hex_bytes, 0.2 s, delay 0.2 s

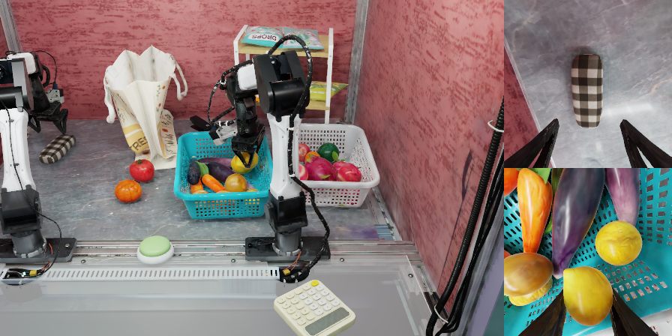R -2 670 1161, 9 99 9, 33 -11 94, 53. L -636 667 1336, 4 98 22, 99 -1 -16, 84. Camera 761, 0 52 86, 100 0 0

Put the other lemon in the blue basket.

8047EC85D8067FC7FD8218008008008008008001FA
